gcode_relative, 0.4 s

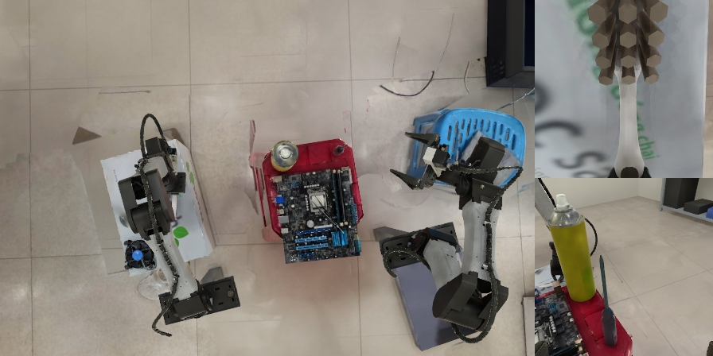R 254 -272 652, 59 79 -17, 80 -60 -2, 92. L 320 346 252, -28 6 -96, -23 -97 1, 11. Camera 230 64 1794, 4 -1 -100, -24 -97 0

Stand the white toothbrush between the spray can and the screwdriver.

T1 G91 G1 X0.0 Y0.0 Z0.0 A0.0 B0.0 C0.0 S92.7
T2 G91 G1 X2.2 Y0.0 Z3.9 A-0.1 B0.0 C0.0 S5.2
